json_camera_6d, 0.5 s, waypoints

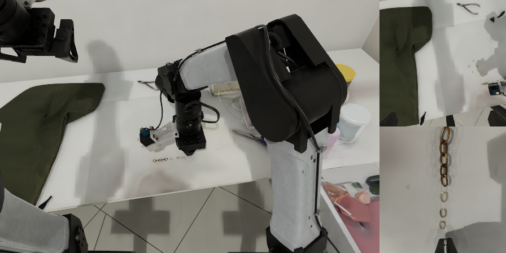R -2 65 677, 1 68 73, -17 -72 68, 5. L -258 -127 468, 2 25 97, 100 1 -2, 94. Camera 560, -1 -68 -73
{"right": {"position": [-0.002, 0.065, 0.677], "rotation": [-0.985, 0.132, -0.108, -0.171, -0.718, 0.675], "gripper": 0.005}, "left": {"position": [-0.258, -0.127, 0.468], "rotation": [0.018, -0.969, 0.248, 1.000, 0.013, -0.021], "gripper": 0.094}}

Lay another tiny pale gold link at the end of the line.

{"right": {"position": [-0.002, 0.067, 0.677], "rotation": [-0.987, 0.125, -0.103, -0.162, -0.718, 0.677], "gripper": 0.024}, "left": {"position": [-0.258, -0.127, 0.468], "rotation": [0.017, -0.969, 0.248, 1.000, 0.012, -0.021], "gripper": 0.095}}
